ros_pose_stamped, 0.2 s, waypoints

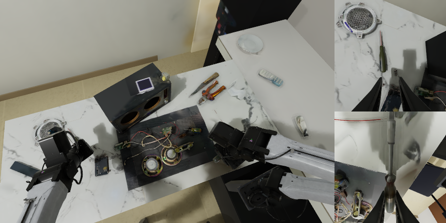R 175 -202 56, 4 2 -100, -98 -18 -4, 21. L 429 295 79, 53 5 -84, 22 -97 9, 36. Camera 171 40 720, 37 -17 -91, -41 -91 0
right_pose: {position: {x: 0.1755, y: -0.2022, z: 0.0558}, orientation: {x: -0.770, y: 0.638, z: -0.007, w: 0.020}}
right_gripper: {position: 0.0212}
left_pose: {position: {x: 0.4290, y: 0.2945, z: 0.0788}, orientation: {x: 0.953, y: 0.120, z: 0.279, w: 0.010}}
left_gripper: {position: 0.0363}

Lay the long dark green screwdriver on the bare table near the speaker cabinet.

right_pose: {position: {x: 0.1827, y: -0.1850, z: 0.0883}, orientation: {x: -0.797, y: 0.602, z: -0.006, w: 0.038}}
right_gripper: {position: 0.0000}
left_pose: {position: {x: 0.4001, y: 0.2686, z: 0.0956}, orientation: {x: 0.958, y: 0.080, z: 0.262, w: 0.084}}
left_gripper: {position: 0.0362}
